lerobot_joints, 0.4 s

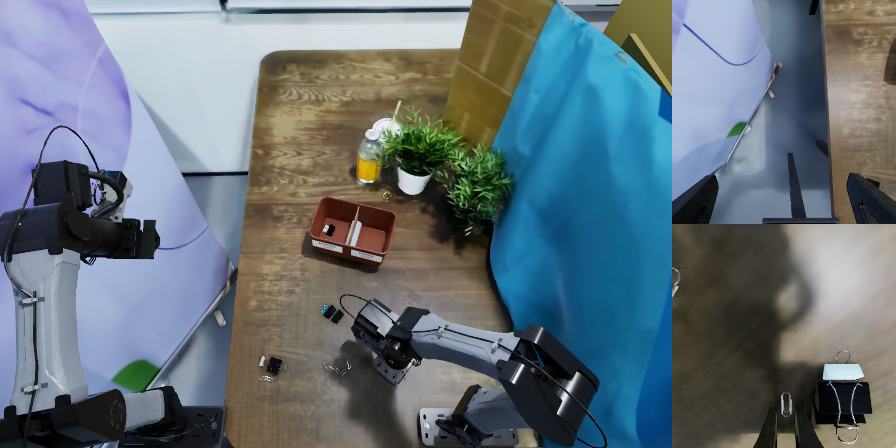R joints 51 81 36 -45 0 0, 122 -159 17, -1 0 -100, 77 -63 -1, 14. L joints 12 77 97 -84 5 11, 274 352 312, 46 0 -89, 0 -100 0, 92. Camera -111 -20 965, 55 -1 -84, 0 -100 1
{"right_j1.pos": 50.8, "right_j2.pos": 81.3, "right_j3.pos": 36.2, "right_j4.pos": -45.3, "right_j5.pos": -0.1, "right_j6.pos": 0.0, "right_grip.pos": 15, "left_j1.pos": 12.2, "left_j2.pos": 76.6, "left_j3.pos": 97.1, "left_j4.pos": -83.6, "left_j5.pos": 5.4, "left_j6.pos": 11.0, "left_grip.pos": 100}

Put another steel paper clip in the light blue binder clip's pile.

{"right_j1.pos": 54.3, "right_j2.pos": 76.3, "right_j3.pos": 45.4, "right_j4.pos": -51.1, "right_j5.pos": -0.4, "right_j6.pos": 19.9, "right_grip.pos": 14, "left_j1.pos": 12.2, "left_j2.pos": 76.6, "left_j3.pos": 97.1, "left_j4.pos": -83.6, "left_j5.pos": 5.4, "left_j6.pos": 11.0, "left_grip.pos": 100}
